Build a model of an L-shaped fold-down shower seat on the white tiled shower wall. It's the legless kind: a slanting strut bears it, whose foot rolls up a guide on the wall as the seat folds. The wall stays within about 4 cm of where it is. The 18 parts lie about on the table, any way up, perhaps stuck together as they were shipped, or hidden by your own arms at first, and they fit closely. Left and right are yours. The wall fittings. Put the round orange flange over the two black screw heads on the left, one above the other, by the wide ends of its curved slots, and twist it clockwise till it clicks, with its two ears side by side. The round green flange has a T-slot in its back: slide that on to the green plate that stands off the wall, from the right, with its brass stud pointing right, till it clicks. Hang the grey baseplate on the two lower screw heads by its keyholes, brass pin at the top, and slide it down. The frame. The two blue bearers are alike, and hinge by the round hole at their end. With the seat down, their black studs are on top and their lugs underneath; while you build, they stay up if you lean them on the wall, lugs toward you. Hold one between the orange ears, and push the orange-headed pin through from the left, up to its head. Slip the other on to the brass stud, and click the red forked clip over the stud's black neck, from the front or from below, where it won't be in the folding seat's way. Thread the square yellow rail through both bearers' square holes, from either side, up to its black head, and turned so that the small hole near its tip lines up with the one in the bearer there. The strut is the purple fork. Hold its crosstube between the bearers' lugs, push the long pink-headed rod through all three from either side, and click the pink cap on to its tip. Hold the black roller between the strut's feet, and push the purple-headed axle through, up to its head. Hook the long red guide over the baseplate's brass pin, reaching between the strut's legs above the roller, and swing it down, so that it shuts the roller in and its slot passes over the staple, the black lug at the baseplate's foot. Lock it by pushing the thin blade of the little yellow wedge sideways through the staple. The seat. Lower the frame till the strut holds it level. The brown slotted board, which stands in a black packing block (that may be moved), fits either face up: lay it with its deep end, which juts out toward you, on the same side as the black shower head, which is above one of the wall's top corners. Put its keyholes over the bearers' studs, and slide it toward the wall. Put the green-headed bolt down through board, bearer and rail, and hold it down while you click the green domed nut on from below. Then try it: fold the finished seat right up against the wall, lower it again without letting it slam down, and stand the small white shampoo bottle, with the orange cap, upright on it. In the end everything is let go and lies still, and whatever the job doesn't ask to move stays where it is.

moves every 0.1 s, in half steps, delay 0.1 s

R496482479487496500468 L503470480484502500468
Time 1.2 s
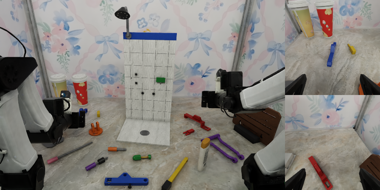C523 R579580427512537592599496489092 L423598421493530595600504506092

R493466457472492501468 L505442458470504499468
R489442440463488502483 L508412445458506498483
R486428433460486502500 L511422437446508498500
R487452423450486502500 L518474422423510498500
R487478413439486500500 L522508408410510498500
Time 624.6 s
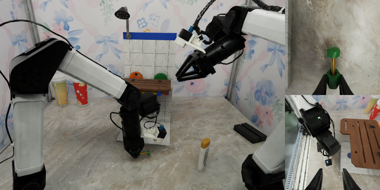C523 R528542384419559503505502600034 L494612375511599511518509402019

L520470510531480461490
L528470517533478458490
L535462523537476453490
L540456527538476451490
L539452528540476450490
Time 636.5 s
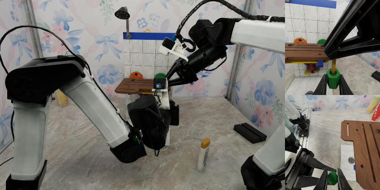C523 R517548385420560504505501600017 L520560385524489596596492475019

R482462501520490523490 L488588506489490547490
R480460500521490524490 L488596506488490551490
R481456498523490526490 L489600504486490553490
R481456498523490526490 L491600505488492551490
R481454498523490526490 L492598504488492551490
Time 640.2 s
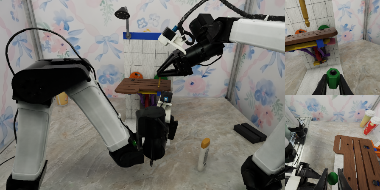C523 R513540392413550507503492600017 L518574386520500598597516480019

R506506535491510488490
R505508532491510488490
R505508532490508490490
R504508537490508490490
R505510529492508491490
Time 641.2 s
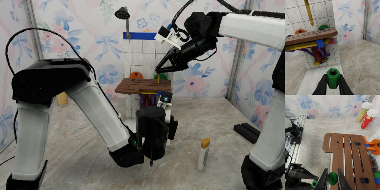C523 R513541400417555508508498600017 L518574386520500598597516480019

R504518521495506493490
R502514517498504493490
R502512514499504494490
R503510512499504494490
R503510512499504494490
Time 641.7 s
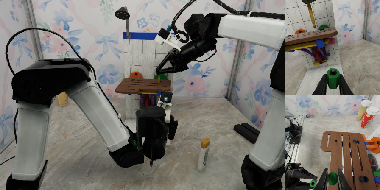C523 R513542401417556508509498600017 L518574386520500598597516480019

R501508511
R501504508
hold
hold
hold
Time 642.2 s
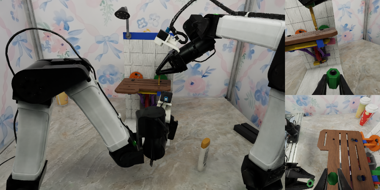C523 R513544403419557509510498599017 L518574386520500598597516480019

hold
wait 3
R498504499
R498510499
R498516499
R498520499
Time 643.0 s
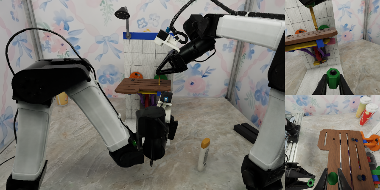C523 R513544403419557509510498599017 L518574386520500598597516480019

R498524499
R500522497
R500520497
R501520498
R501512498
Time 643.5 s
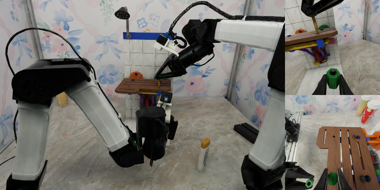C523 R513548403419558508510500600017 L518574386520500598597516480019

R501510496
R501514496
R501516496
R500520497
R500520497
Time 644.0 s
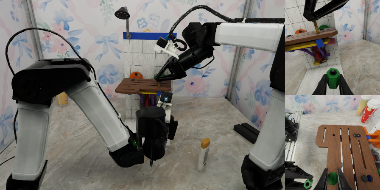C523 R513550403419558509510500599017 L518574386520500598597516480019

R500516497
R501516496
R501516496
R501514496
R501514496
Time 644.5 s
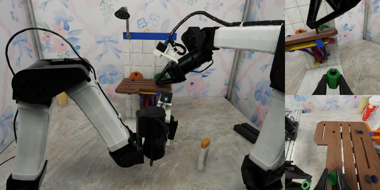C523 R513554403419559508510500599017 L518574386520500598597516480019

R501512496
R501508496
R501508496
R501506496
R501506496
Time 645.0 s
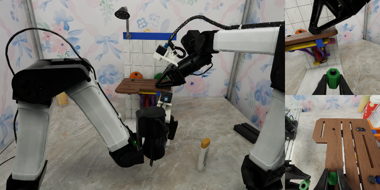C523 R513556403419558508510500599017 L518574386520500598597516480019

R501504496
R501502496
R501502496
R501502496
R501502496
R500502497
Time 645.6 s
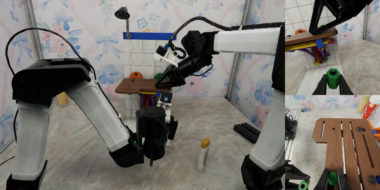C523 R513556403419558509510499599017 L518574386520500598597516480019

hold
hold
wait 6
L496502515501500496490
L492504532501500493490
L492506542501502488490
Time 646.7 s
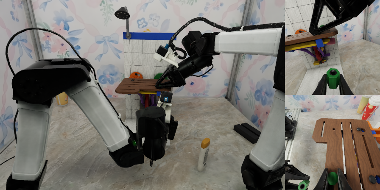C523 R513556403419557509510498599017 L517575387520500598597516480019

L493504551501504483490
L499500547502506478490
L501498544503508477490
L503494528503508480490
L505492527505508481490
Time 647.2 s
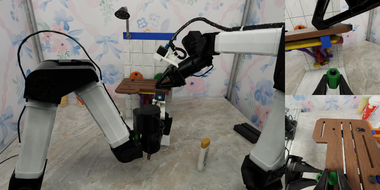C523 R513556403419557509510498599017 L515577396519499598598510481019

L504490524505508481490
L503492525504506482490
L502490520502504484490
L504478524504504485490
L507470531504504485490
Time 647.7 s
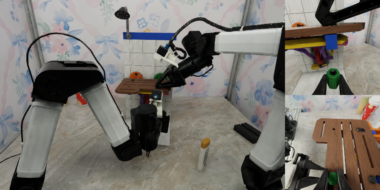C523 R513556403419557509510498599017 L514578400521498598598506479019

L507470526504504485490
L509472517503504487490
L512478507503506490490
L512480504502504491490
L509480505503504492490
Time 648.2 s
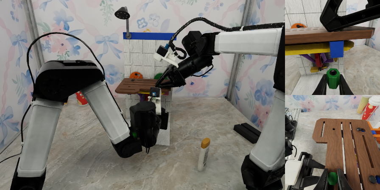C523 R513556403419557509510498599017 L514577403521497598598503479019

L509480505503502492490
L506482505503502492490
L503484502502502494490
L499490502
L497492500
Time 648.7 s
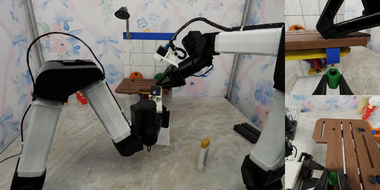C523 R513556403419557509510498599017 L516575403523496597597501478019

L497492500
L498494499
L498494499
L498494499
L498494499
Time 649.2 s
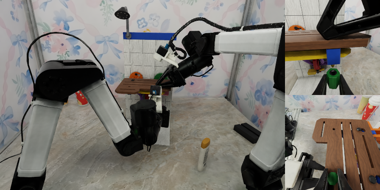C523 R513556403419557509510498599017 L516575404523495597597501477019

L498496499
L498496499
hold
hold
hold
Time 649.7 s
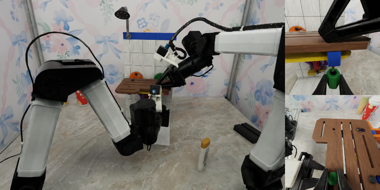C523 R513556403419557509510498599017 L515574403523495597597500477019

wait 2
L500496500
L500492500
R501504498 L500488500
R501508498497500498490 L500488500
R504516498494502495490 L502490501
R507524498491502493490 L502490501
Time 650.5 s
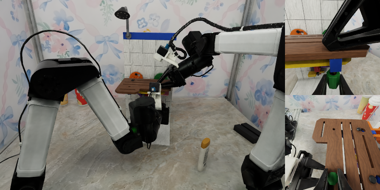C523 R513556403418557509510498599017 L515572403523495597597500477019

R510532497490504490490 L503476500500500497490
R512540497489504489490 L503464500503500492490
R515548497487506484490 L503452500507500485490
R518554496485508480490 L502438501509500479490
R518554496485508480490 L500442500509498479490
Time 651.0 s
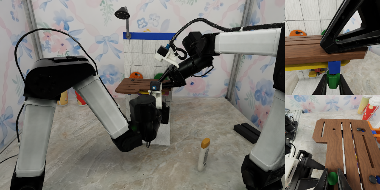C523 R513557403418556509510499600017 L515571403523496597597501477019

R519560495483508479490 L498434499510498477490
R521564493482508478490 L498436499509500476490
R522566492480508477490 L498430499510500475490
R522570492480508477490 L497426498512500471490
R525572491479508476490 L497420498513500470490
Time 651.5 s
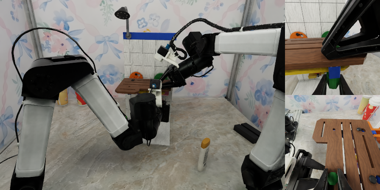C523 R513557403418556509510499600017 L515570403523495597597500477019

R526574490478508473490 L497414498513500467490
R525574491478508473490 L497414498513500467490
R525574491478508473490 L495410496514500466490
R525574491478510473490 L495412496514500466490
R526574490478510473490 L495414496514500466490
R525574491478510473490 L495414496514500466490
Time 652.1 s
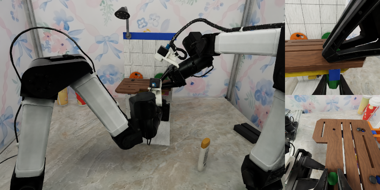C523 R513557403417556508510499600017 L515569403523495597597499477019

R525574491478510473490 L495414496514500466490
R525574491478508473490 L495414496514500466490
R525574491478508473490 L495414496514500466490
R525574491478510473490 L494416498513498467490
R526574490478510473490 L494416498515498468490
R526576490478510473490 L494418498515500468490
R526576490478510473490 L496420499515500468490
R526576490478510473490 L497422498515502468490
R526578490478510473490 L497424498515502468490
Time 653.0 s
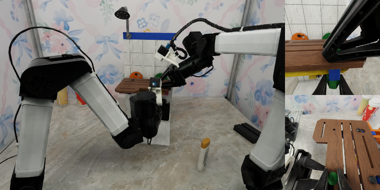C523 R513556403417555509510500600017 L515568404522495598598499478019

R526580490478508470490 L498428496513502470490
R526582490479508471490 L498430496513502470490
R526582490479508471490 L498430496513502470490
R524582489478508470490 L497432498513504470490
R524582489479508468490 L497434498513504470490
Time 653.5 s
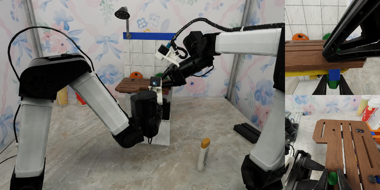C523 R513555403416554508510500599017 L515568404521495598598499479019

R524584489479508468490 L498434496513504470490
R526584490481508470490 L498434496515504471490
R526584490481506470490 L498436496516504470490
R524584489481506470490 L498436496515504468490
R525584487481506470490 L498436496515504468490
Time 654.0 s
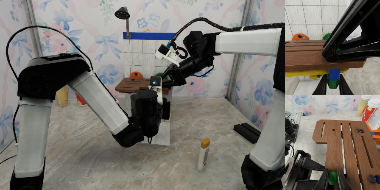C523 R513555403416554508511501599016 L515568404521496598598500479019

R523576490482506471490 L498456496512504479490
R520570490485506473490 L500474497508504486490
R520570490485506473490 L498476499508504486490
R516558492489504476490 L498490499505502491490
R515550494492504478490 L501502498504502495490
R512546494492502481490 L500506500502502497490
R511538496495502483490 L500512500503502500490
R508532496497502485490 L500516500502502501490
R507528498498500486490 L500520500500502503490
R507524498500500487490 L501522498
R506518499501500488490 L500522500
R503514500503500490490 L500524500
R502510501505500491490 L500524500
R502510501505500491490 L500524500
R502510501505500491490 L500524500
R502512501505500491490 L500524500
R502512501505500491490 L500524500
R502512501505500491490 L501524498
R502510501505500491490 L500524500
R502512501505500491490 L500524500
R502512501505500491490 L500524500
R502512501505500491490 L500530500
R502512501505500491490 L503536500
R502512501505500491490 L500536500
R502512501505500491490 L500540500
R502512501505500491490 L502542501
R502512501505500491490 L502544501
R503512500505500491490 L502542501
R503512500505500491490 L500542500
R503512500505500491490 L502544501
R503512500505500491490 L502544501
R503512500505500491490 L502544501
R502512501505500491490 L502544501
R503512500505500491490 L500544500
R503512500505500491490 L500544500
R503512500505500491490 L502544501
R503512500505500491490 L502544501499502504514
R503512500505500491490 L502544501499502504513
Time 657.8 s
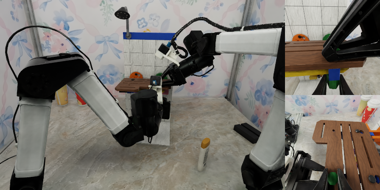C523 R513555403416554509511501599016 L515566404521495598598498479022

R502512501505500491490 L500548500499502507509
R503514500507498491490 L494566501495500516500
R503514500506498489490 L494566501495500516500
R503514500506498489490 L494564501494500518500
R503514500506498489490 L494566501492500519500
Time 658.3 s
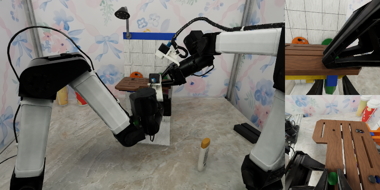C523 R513555403416553508511502599016 L516564403522491597597493478031

R503514500506498489490 L494566501494500521500
R503516500506498489490 L494566501494500521500
R503514500506498489490 L494564501494498521500
R503514500506500489490 L494562501491498521500
R502512501505500491490 L494560501490496523500
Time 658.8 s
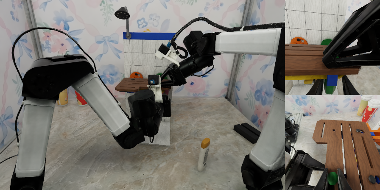C523 R513555403417555508510500600016 L516565403524489597597492475031

R503506502502502494490 L493554502490496520500
R503504502 L493550502490494520500
R503500502 L495546503491494518500
R502498504 L495544503491494518500
L496542502492496517500
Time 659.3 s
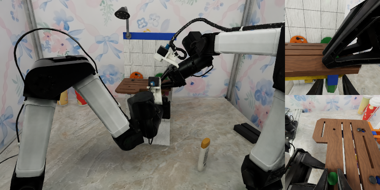C523 R513557403418557509509498600016 L516566403523490597597494476031

L499540502490496515500
L503538500490498515500
L504532498492500514500
L505524497495502509500
L505514497496502505500
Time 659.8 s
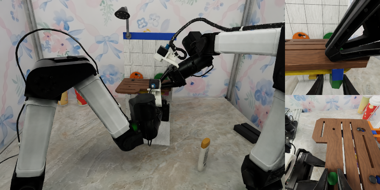C523 R514557403418557509510499600016 L515570404521494598598499479031

L504508498
L504500498
L502496497
L501494498
L500494500
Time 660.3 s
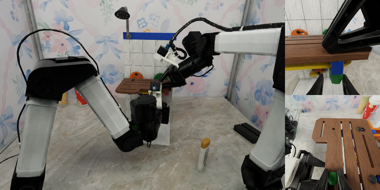C523 R514557403418557509510499599017 L515572404521496598598501479031

L500494500
L501494498
L501494498
L500494500
R500500500502500501515 L502496478
R500500500502500501515 L503498457
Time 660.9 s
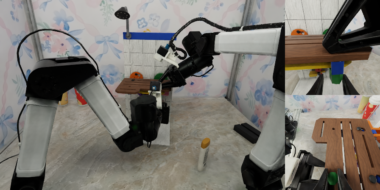C523 R514557403418557509510499599018 L515572404522496598598500478031

R500500500502500501512 L500500442503502500500
L497496436
R511486496 L481486457510506510500
R522470494 L469478475517512521500
R537458486500498503540 L461474488522518530500
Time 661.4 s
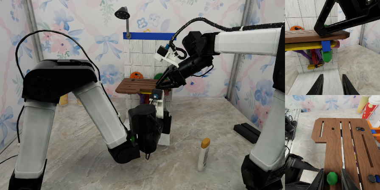C523 R515557403419558509511500599030 L515576393528496596596507473031

R547446479504498508540 L465470493526524535500
R558448462506498518525 L467476500524524534500
R563448443509498525505 L472482501522524533500
R559454432511498529500 L478486498521522532500
R551472426510502526500 L477494500519522530500
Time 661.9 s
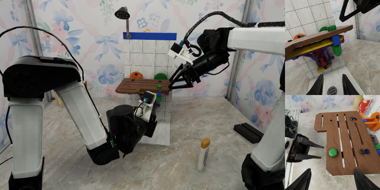C523 R528553399418556514518503598073 L506576393540495591588530463031

R547488427509504525500 L475496503519522530500
R542496431508506522500 L472496506518520529500
R538504436510510516500 L471498508518522529500
R532514436509514512500 L469500507519522530500
R530520439508514509500 L471508508518522532500
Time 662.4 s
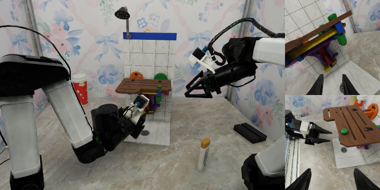C523 R539557386417551523529504596073 L498579396550497586576548457031

R528528445508518503500 L470512509517524534500
R527536450504520501500 L471510511518526532500
R526542454502520497500 L470508509518526532500
R531550458501522493500 L473512509518528532500
R531556461497522490500 L473514509520530533500
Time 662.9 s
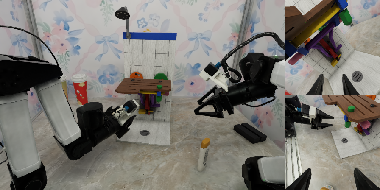C523 R546566375422552535543502590073 L489583400558503581561565454031

R531560461496520489500 L474512510518528532500
R530564462494520485500 L475512509520530533500
R531566461495518483500 L478512508521532532500
R530566462496516482500 L478508508522532530500
R534568463495516481500 L483504509523534529500
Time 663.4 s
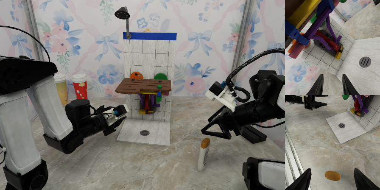C523 R552580367434562543557503582073 L479587405567508574543578454031

R534570463494514478500 L487502513525536527500
R533568465494514478500 L488500516523536526500
R518544474498506483500 L488498519527538527500
R507522485502500491500 L485494519532540528500
R501504496505496497500 L488488519537542527500
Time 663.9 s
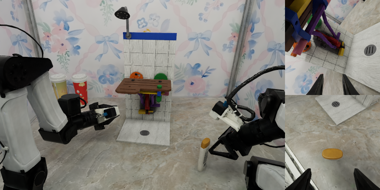C523 R558591361447572545566502575073 L473586411577508563523589460031

R498500499507496498500 L492484514540544524500
R497498500507496501500 L500476510542546521500
R496498502507496501500 L505472507542544518500
R496496502507496501500 L508464503544542515500
R495494503506496502500 L509462502545538510500
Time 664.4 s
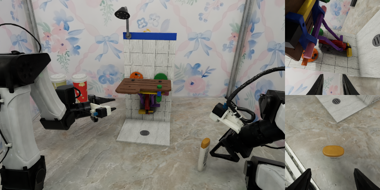C523 R559592361447572545565500576073 L472580416589503545506598482031

R495494503 L510460503544534509500
R495494503 L510462503541530507500
R498496503 L509462502538524504500
R499498504 L507468501532520502500
R500498503 L504476501524516501500
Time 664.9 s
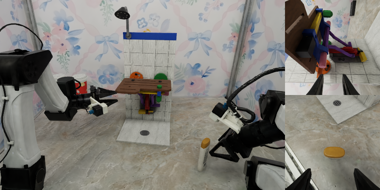C523 R558592361446571546564499577073 L474573416596497529502600504031

L503476502522512502500
L503476505520510500500
L503478505517508501500
L505480507517508501500
L505486507513506500500
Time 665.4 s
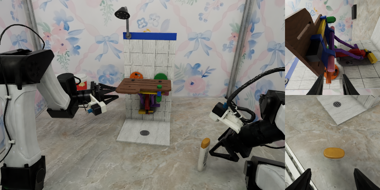C523 R558591361446570546564499577073 L475568416598494521503599516031

L503490505508504499500
L501496506
L501498506
L501498508
L501500508
